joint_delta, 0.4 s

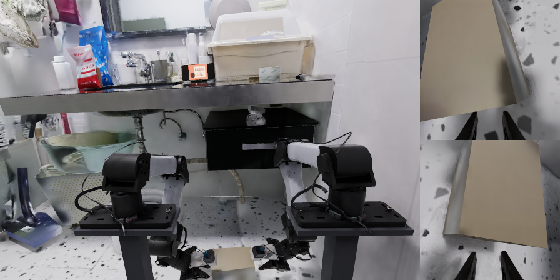R joints 4 193 66 57 -41 -99, 238 -99 104, 21 68 -70, 88 18 44, 29. L joints -7 201 64 74 40 83, 208 97 96, 28 -68 -68, -92 2 -39, 30. Camera -406 6 760, 96 8 -27, 7 -100 -6

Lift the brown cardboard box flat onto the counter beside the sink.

R514497493512488498501 L493479498514511505501
